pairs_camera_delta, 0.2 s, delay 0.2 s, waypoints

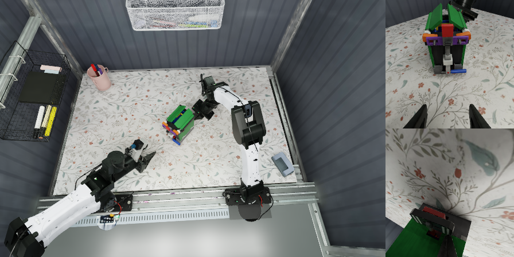R 10 -51 1055, -53 48 70, 73 68 9, 0. L -187 94 899, 61 -43 66, 74 60 -30, 47. Camera 965, 0 -46 -89

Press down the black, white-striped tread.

R: position x=-5 y=-27 z=-31 rotation rx=+3.4 ry=-0.8 rz=+0.1 | L: position x=-1 y=-8 z=-7 rotation rx=+1.3 ry=+0.6 rz=-1.8 grip=+1
